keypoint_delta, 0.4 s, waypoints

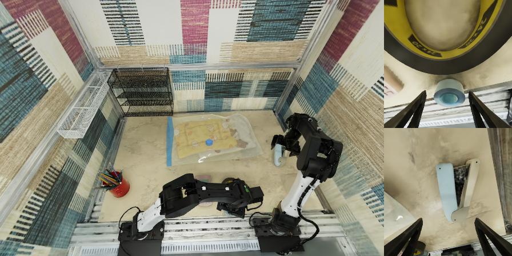R 488 795 487, -1 100 -1, 88 1 -48, 93. L 160 852 197, -3 100 -1, 95 2 -32, 74. Camera 874, -2 77 64, 100 2 0

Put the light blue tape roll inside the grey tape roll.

R501499501496500500505499498 L501500501505500499497501502
